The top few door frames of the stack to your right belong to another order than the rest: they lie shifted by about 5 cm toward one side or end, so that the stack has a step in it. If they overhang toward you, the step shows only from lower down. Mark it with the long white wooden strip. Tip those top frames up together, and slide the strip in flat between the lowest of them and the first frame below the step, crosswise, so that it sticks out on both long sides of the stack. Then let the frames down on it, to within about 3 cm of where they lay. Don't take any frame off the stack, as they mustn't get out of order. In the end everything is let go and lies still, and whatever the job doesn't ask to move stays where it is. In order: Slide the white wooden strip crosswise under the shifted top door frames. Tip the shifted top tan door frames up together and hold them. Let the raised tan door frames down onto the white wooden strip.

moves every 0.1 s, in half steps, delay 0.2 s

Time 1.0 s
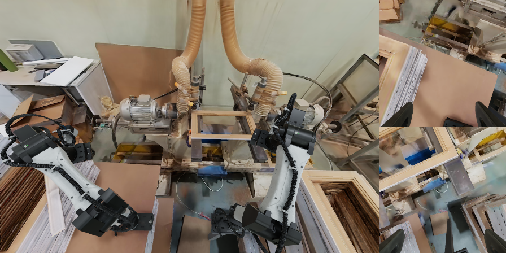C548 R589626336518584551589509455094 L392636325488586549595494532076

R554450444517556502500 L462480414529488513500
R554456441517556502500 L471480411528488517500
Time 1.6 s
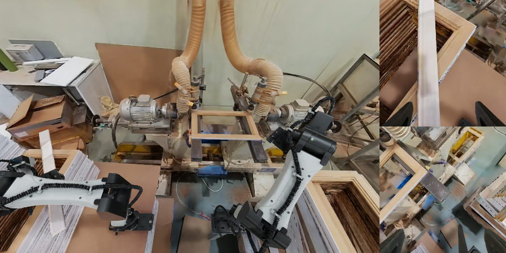C548 R603619327536579549563518424094 L376636296466577554582496557076

R564478445521554498500 L525508461528504526500
R566484449521554498500 L530514482525510523500
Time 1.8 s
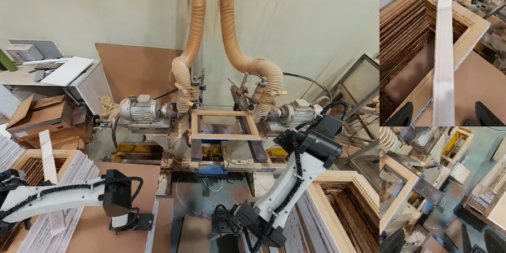C548 R608618322541579546551521417094 L375637288459573554578498562076

R569488452521552498500 L534514496525514523500
R569486455520552496500 L530504511521516519500
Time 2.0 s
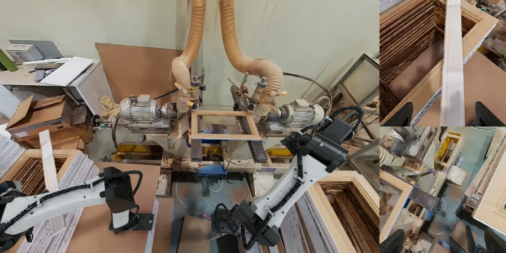C548 R613618318547577543539525411094 L375639282454569556576499565076

R570484453520552496500 L528496517519514515500
R565486459517548496500 L522486523517510511500
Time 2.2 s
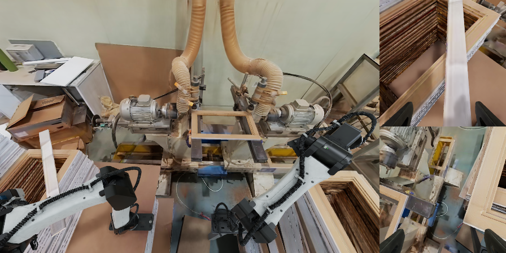C548 R618618314551576539526529408094 L377642279452566558577500564076

R564492463514544497500 L521484527519508506500
R551494474510534498500 L520482529517506502500
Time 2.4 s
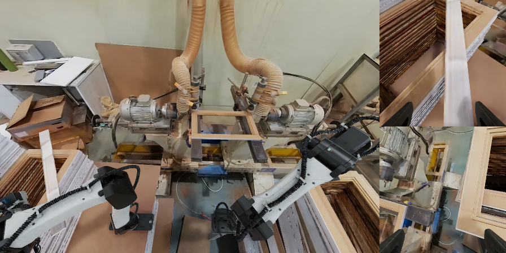C548 R622617310556575536515533407094 L377643278451564560579502562076

R540494480508526497500 L518482528517504502500
R528492485506518497500 L519482526517504499500
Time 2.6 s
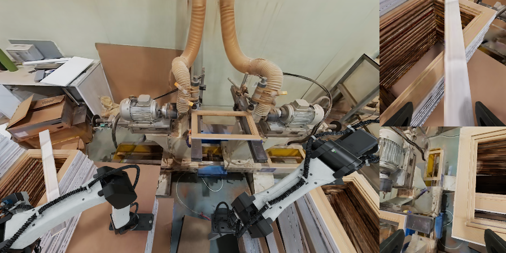C548 R626617308559574532505536407094 L378644278451563560579504561076

R519490488503512494500 L518482525517504499500
R515492492501508496500 L517486523515502498500
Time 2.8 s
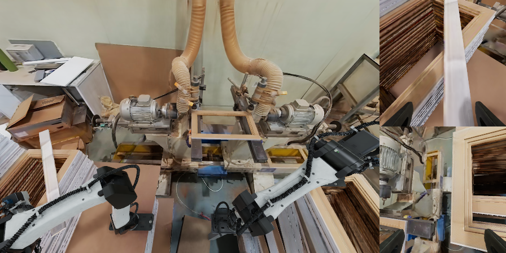C548 R628618307560574531500538407094 L378643278451562561580504560076

R514492494500508494500 L512488516510500498500
R514492494500506494500 L509492511507500498500
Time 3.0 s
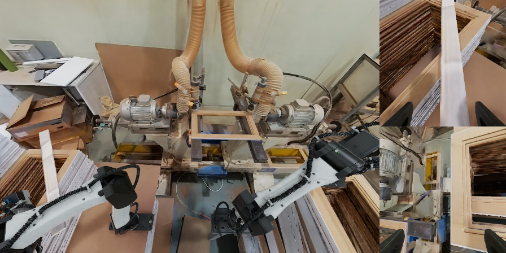C548 R629618307560574530499539408094 L379643280451560563580502560076

R514492494500506494500 L506498505
R511494494501504496500
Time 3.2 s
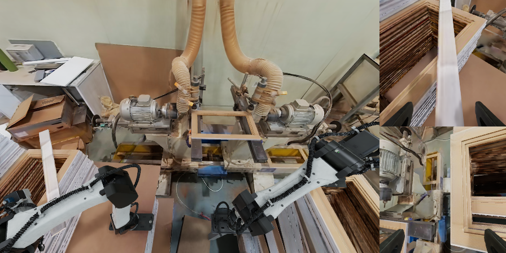C548 R629618306561574530498539408094 L380641281451559565580501559076

R508496494
R506498497 L497504497
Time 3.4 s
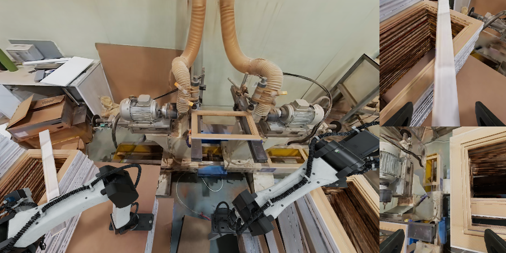C548 R630617306562573529498539408094 L380641282452558566580500559076

L497504497
L497504497
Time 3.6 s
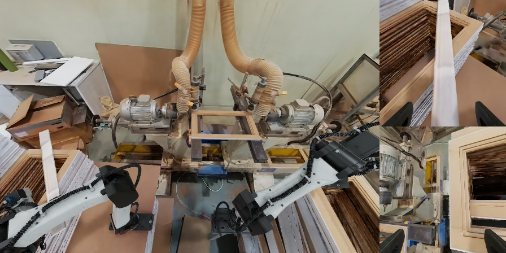C548 R630617306563572529497539408094 L380641282452558566580500559076

L497504497
L497502497
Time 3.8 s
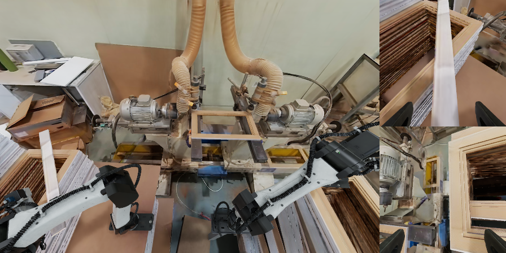C548 R631617306563572529497539408094 L380641282452558566580499559076

L497502497
L497502497
L497502497
L498508496
L500514494501500501500
L502526491506500505500
L505536488507500510500
L505538488511500515500
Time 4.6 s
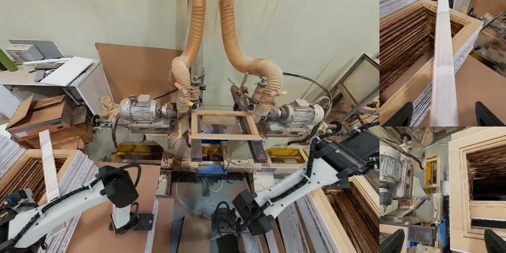C548 R631616306563572529497539408094 L381643282452558566580497560076

L504536490509502519500
L500524492505502521500
